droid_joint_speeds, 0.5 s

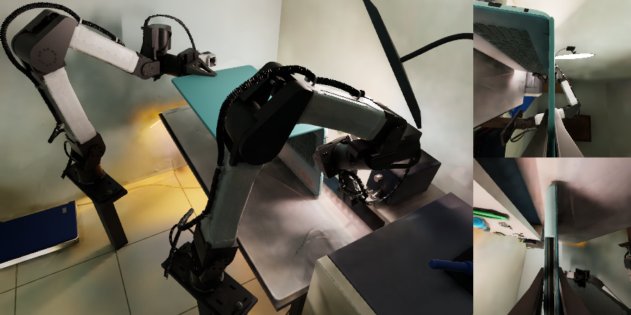R joints -28 105 80 -66 -51 80, 357 -269 140, 35 69 -63, -92 37 -11, 19. L joints 1 84 45 29 76 -82, 338 73 246, 26 -96 -4, 5 -3 100, 6. Camera -214 -503 632, 57 51 -65, 66 -75 0

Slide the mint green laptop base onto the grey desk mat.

[0.00, 0.00, -0.01, 0.00, -0.01, -0.01, 1.00, 0.01, 0.04, -0.05, -0.02, 0.02, 0.20, 0.75]
